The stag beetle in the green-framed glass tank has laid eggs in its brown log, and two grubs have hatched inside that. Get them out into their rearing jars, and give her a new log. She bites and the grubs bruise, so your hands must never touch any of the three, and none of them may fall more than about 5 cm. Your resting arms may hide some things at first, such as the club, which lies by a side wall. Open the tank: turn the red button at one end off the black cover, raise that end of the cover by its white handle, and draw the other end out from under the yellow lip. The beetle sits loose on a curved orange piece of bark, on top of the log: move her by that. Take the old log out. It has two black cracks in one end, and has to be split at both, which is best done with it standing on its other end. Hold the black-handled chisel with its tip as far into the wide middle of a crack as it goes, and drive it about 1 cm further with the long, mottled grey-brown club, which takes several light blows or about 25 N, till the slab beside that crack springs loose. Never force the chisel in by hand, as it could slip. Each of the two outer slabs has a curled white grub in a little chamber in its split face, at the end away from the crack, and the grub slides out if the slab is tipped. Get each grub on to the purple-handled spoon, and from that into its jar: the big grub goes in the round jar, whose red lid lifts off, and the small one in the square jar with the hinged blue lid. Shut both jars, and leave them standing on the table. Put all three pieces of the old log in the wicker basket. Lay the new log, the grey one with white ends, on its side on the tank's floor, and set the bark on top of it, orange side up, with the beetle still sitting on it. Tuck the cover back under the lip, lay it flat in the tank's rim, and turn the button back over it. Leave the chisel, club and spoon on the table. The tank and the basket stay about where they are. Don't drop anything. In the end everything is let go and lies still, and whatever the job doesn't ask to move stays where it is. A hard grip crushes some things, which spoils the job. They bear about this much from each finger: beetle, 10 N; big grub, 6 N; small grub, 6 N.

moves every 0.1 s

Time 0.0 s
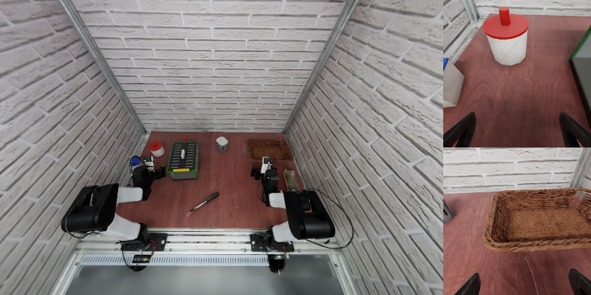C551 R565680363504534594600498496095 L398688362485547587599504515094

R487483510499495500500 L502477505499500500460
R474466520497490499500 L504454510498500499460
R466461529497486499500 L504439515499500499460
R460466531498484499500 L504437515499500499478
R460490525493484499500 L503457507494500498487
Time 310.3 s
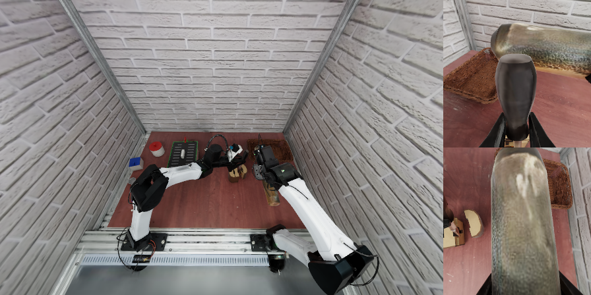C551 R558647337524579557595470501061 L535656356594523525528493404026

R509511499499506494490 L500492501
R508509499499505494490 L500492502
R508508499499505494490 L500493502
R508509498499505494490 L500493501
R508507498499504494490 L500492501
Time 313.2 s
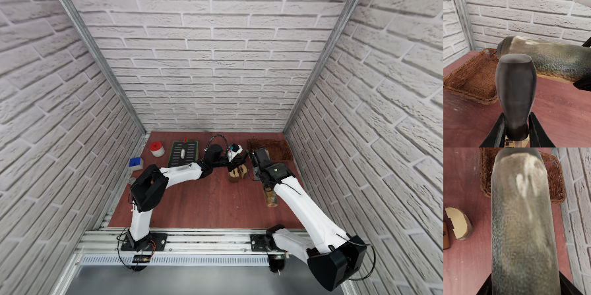C551 R560651337533577554593463496061 L535655356594522526528493404026

R501501498 L500495501
L500496501
L500496500
L500497500
L500497501
L500497501
L500497501
L500497500
L500497500
L500497500
L500497501
L500497501
L500499500
L500503499499500501490
L500505499
L500504499
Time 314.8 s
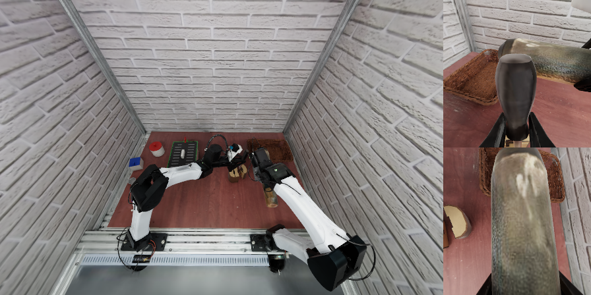C551 R560651337534577554593462496061 L535655356594522526528493404026

L500504499
L500503499
L500503499
L500503500
L500502500
hold
L500502500
L500502500
L500502500
L500502500
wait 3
L500487500502500498490
L500472501505500495490
L499459501507500493490
L499447501509500490490
L498435501512500488490
L498423501514500486490
L499428501513500487490
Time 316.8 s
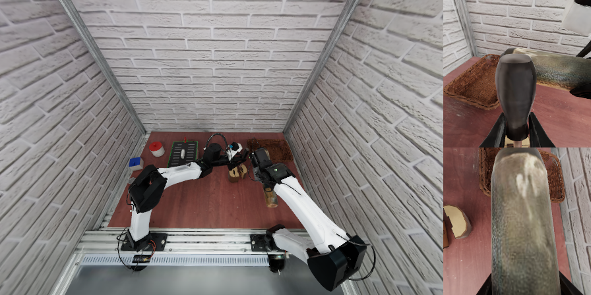C551 R560651337534577554593462496061 L535651356595519526528495404026

L499439501511500489490
L498454500509500491490
L498465500507500493490
L498468499506500494490
L498468499506500494490
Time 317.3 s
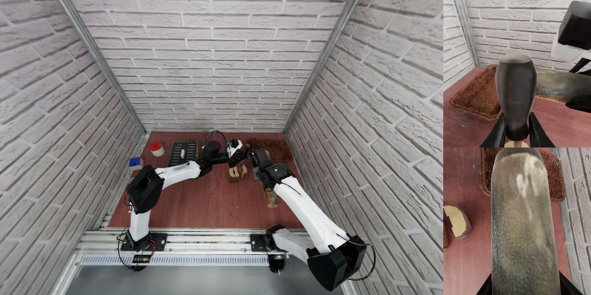C551 R560651337534577554593462496061 L535644357595513527528498404026

L498469499506500494490
L497469499506500494490
L497468500506500494490
L497469499505500494490
L498469499505500495490
L498469499505500495490
L498469499505500495490
L498469499505500495490
L498469499505500494490
L498471499505500495490
L498475499504500495490
L499482500503500496490
L499486500503500497490
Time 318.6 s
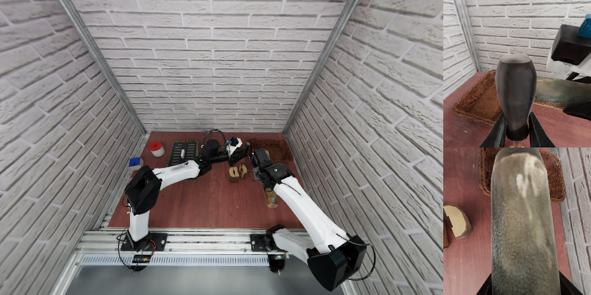C551 R560651337534577554593462496061 L535639357596510528528500404026

L499487500503500497490
L499487500503500497490
L499487500503500497490
L499487500503500497490
L500487500502500497490
L500488499502500498490
L500488500502500498490
L499488500502500498490
L499488500502500498490
L499488500502500498490
L499488500502500498490
R515502498501500504490 L496481499501499499490
R529504495502499507490 L494474498499498501490
R540506493503499510490 L491470498497497502490
R526500497504496509490 L493478499497498502490
R518499503506492510490 L484496498494495505490
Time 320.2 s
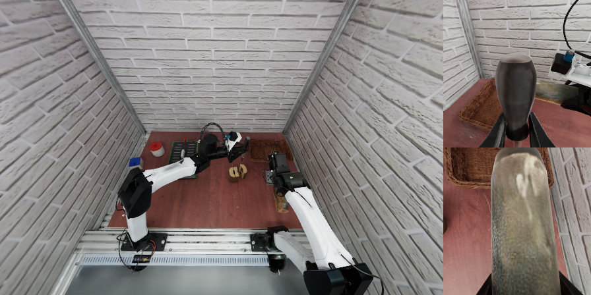C551 R575654331534579551594467489061 L533627356595507529529501404026

R516500508507490512490 L475515496491492509490
R526502507507491514490 L467527495487489512490
R517498508507491511490 L474527497489491510490
R513496510509488511490 L472528499488490510490
R514495512511486512490 L469531499487488510490
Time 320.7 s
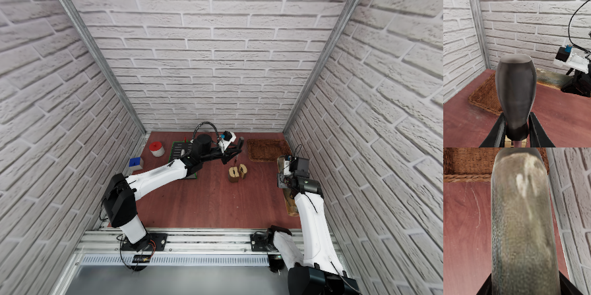C551 R588658328525583550597479487061 L524627353592517537538497407026

R524496510513488514490 L462536497485487512490
R516494512512488510490 L470530498487490510490
R514496516512486510490 L469526499488490509490
R514497517513484512490 L467528498486489510490
R525497514514487514490 L461534495484488511490
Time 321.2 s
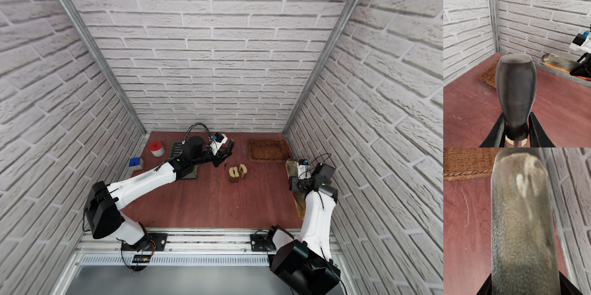C551 R601662325515585551599492485061 L512630351585528545549491413026

R518491515514488509490 L470531496486490510490
R506496520515487506490 L467531495485490510490
R499501524517486503490 L462533494483489511490
R499507523517488504490 L460534493483488511490
R498523518513490505490 L456534492482487512490
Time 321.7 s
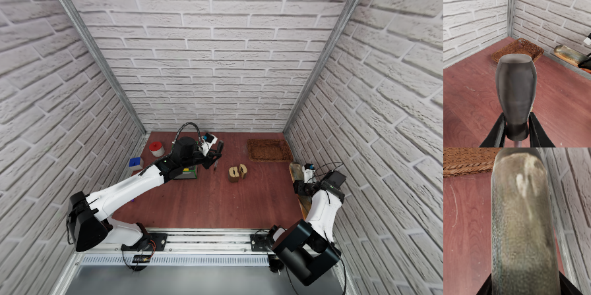C551 R608670324509584554599497488061 L498632348576540551561485422026

R495529516512491504490 L455534490481487512490
R494524518513491503490 L458536490481488512490
R495522519513492502490 L455538489480487513490
R497521521514493502490 L454539488479487513490
R498518521514493502490 L457538489480488513490
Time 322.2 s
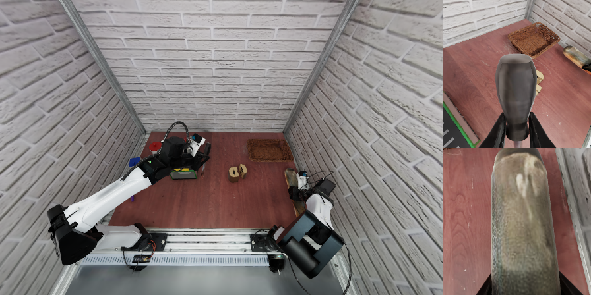C551 R607686323507585553599498489061 L483634345564554554573480434026

R496513520514493502490 L455536488480487513490
R496507520514493502490 L454534487480487512490
R496500520514493502490 L457529487481488511490
R495498520513493503490 L455525487482488511490
R493498518512493504490 L455524485481487511490
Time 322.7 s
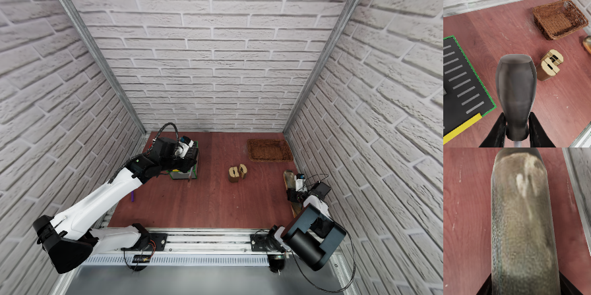C551 R608693325509583555599496489061 L467640342549570552584479449026

R491499515511493504490 L458523486482488510490
R490499514510493505490 L456523484481488511490
R489500512509493506490 L454523483480488511490
R488500511509493506490 L457522484481489511490
R487500510508493507490 L456523482481488511490
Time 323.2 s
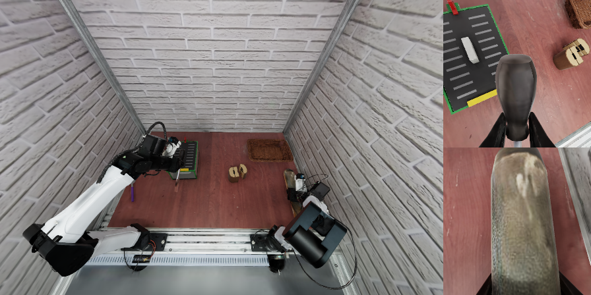C551 R609694326510581558599495490061 L451642339535581547592480466026

R487500509508493507490 L455524480480488511490
R486500508507494507490 L457524480480489511490
R486500508507494507490 L456524479480488511490
R486500507507494507490 L455525478479489511490
R486500507506494507490 L458526479479490510490
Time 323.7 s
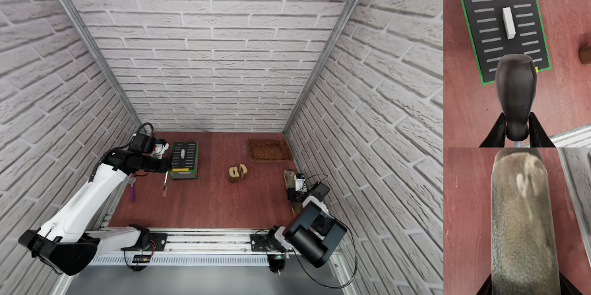C551 R610694327511580558599494490061 L435645336521589540597484484026

R486500507506494507490 L458531479478490510490
R486500507506494507490 L459535479477491510490
R486500507506494507490 L458539478476491510490
R486500507506494507490 L459545477476492509490
R486499507506494507490 L462549475475493507490
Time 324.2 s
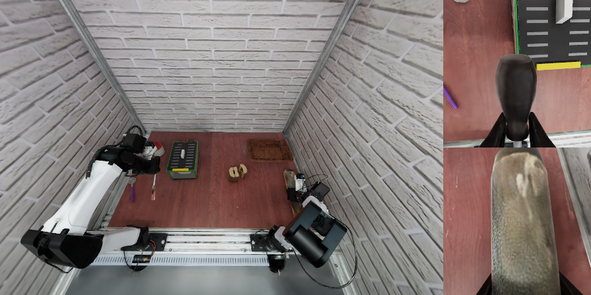C551 R610694327511580559599494490061 L420651333509595530600491500026

R486500506506494507490 L464554473474494506490
R486499506506494507490 L475545476478496505490
R486499507506494507490 L477545477479497504490
R486499506506494508490 L477546478480497504490
R486499506506494508490 L471552478479495503490
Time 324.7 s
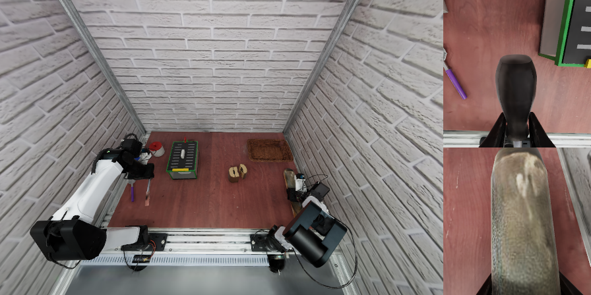C551 R610694327511580559599494490061 L410661330503598519600495508026

R486499506506494507490 L479544479481496503490
R486499506505494507490 L487546481484498502490
R486499506505494507490 L494550482486500501490
R486499506505494507490 L495554481486500500490
R486499506505494507490 L496556482486500500490
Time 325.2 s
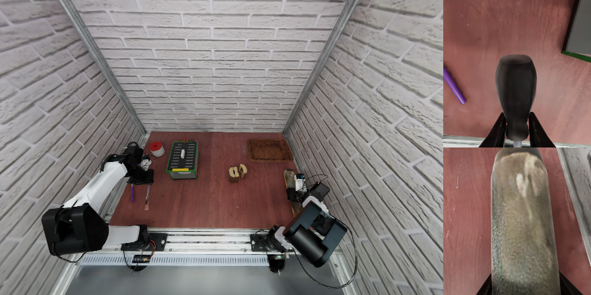C551 R610694327510580559599495490061 L405676328501599510599498513026

R486499506505494507490 L497552484489500500490
R486499506505494507490 L498548484490500500490
R488499505504495506490 L499541483490500500490
R490499503504496505490 L499536483489500500490
R491499503503497505490 L499533482489500500490
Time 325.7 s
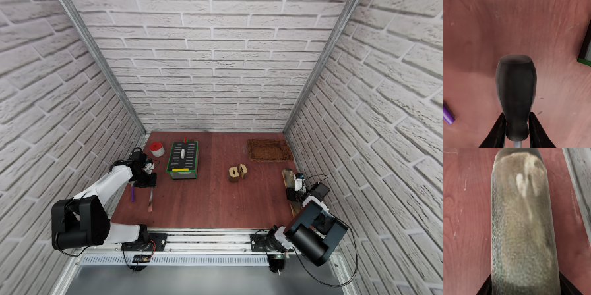C551 R608694328507579561600497493061 L404686329500599511599498513026

R491499502503497505490 L499532479488500500490
R492499502503497504490 L500530477487500500490
R492499502502498504490 L500528476487500500490
R492499502502498504490 L500528475487500500490
R492499502502498504490 L500528474487500500490
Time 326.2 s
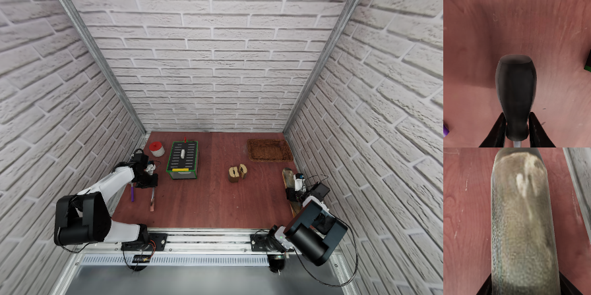C551 R608694328506579561600497493061 L404691331500599513599498513026

R492499502502498504490 L500528473486500500490
R492499502502498504490 L500527473486500500490
R492499502502498504490 L500524473486500500490
R493499502502498504490 L501522472486500500490
R494499502502498503490 L501520472486500499490
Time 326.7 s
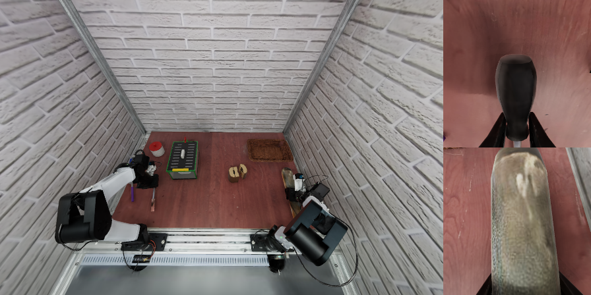C551 R607694328504578562600499494061 L404693331500599513599499513026

R496499501502499502490 L501520471485500499490
R497499501 L501520471485500499490
R497500501 L501520471485500499490
R497499501 L501519471485500499490
R497499501 L501519471486500499490
R497499501 L501519471486500499490
R497499501 L501519471486500499490
R497499501 L501519471485500499490
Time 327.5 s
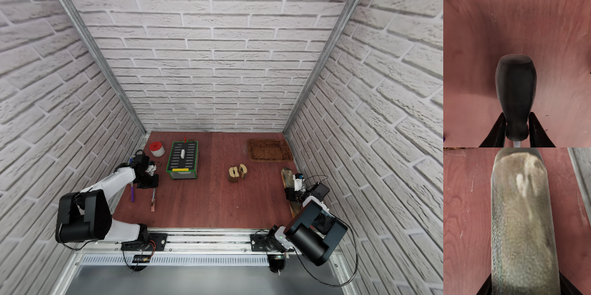C551 R607694328503578562600500495061 L404694331500599513599499513026

R498500501 L501519471485500499490
R498500501 L501516474487500499490
L501513477489500500490
L501512477489500500490
L501512477489500500490
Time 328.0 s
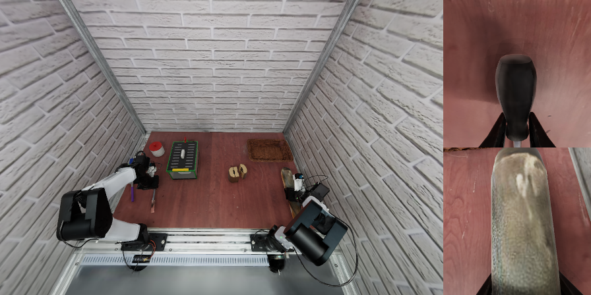C551 R606694329503578563600500495061 L404695330500599511599499513026

L501511478489500500490
L501511478489500500490
L501511478489500500490
L501511478489500499490
L501511478490500499490
L501510480490500499490
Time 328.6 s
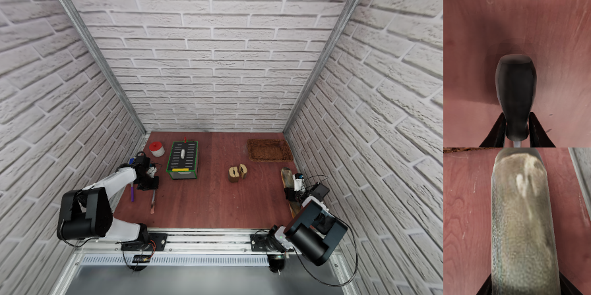C551 R606694329503577563600500495061 L404696329500600508599499513026

L501509482492500500490
L501508484492500500490
L501508484493500500490
L501508485493500500490
L501508485493500500490
L501507486493500500490
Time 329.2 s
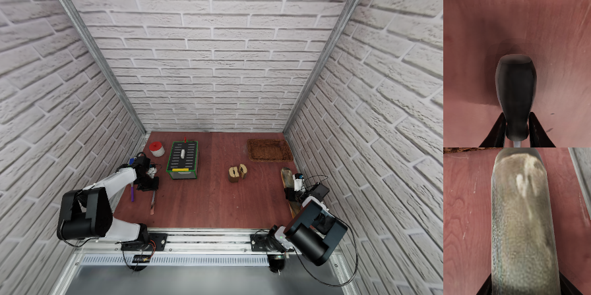C551 R606694329503577563600501495061 L404696328500600507599499513026

L501507486493500499490
L501507486493500499490
L501507486493500499490
L501507486493500499490
L501507486493500499490
L501506487494500500490
L501504490495500500490
L501502493
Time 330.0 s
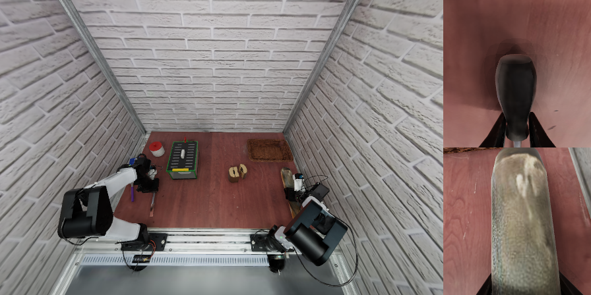C551 R606694329502577563600501495061 L404698325500600503599499513026

L500501496
L500501497
L500501498
L500501498
R500500500500500500535 L500500499500500500520
R500500500500500500535 L500500500500500500520
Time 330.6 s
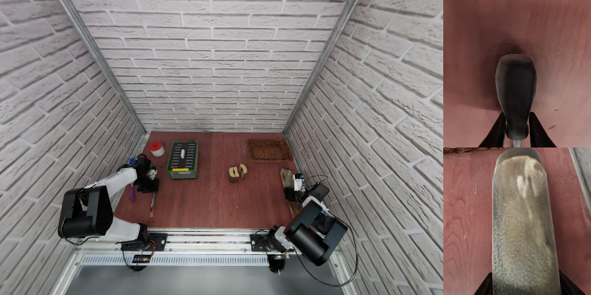C551 R606694329502577564600502496079 L404698325500600502599499512035

R500500500500500500530 L500500500500500500518
R502502498
R503480497498502498500 L500477500
R504458496497502498500 L500455500
R503438497497501498500 L497441515504500501500
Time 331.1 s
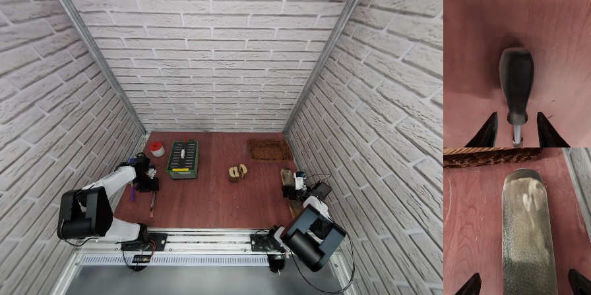C551 R606685331502574567600501497094 L404692326500600502599499512045

R501432497496500498500 L494437528507500501500
R486459494491495500500 L493456533507499501500
R475486491487491500500 L492474534506499501500
R468503492485488499500 L491489535505499501500
R479508491487492498500 L494495525504499501500
